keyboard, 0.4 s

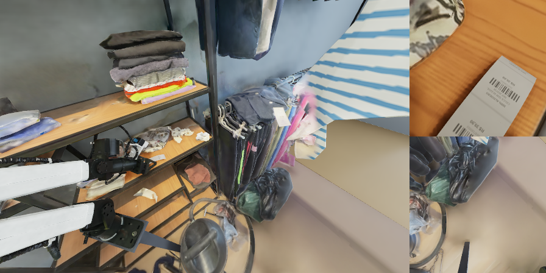R 517 169 170, 10 88 46, 98 -1 -21, 94. L -329 443 340, 30 72 63, 91 -2 -41, 75. Camera 768, -7 67 74, 99 11 0

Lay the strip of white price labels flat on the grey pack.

L> d2 f14 w7 e4
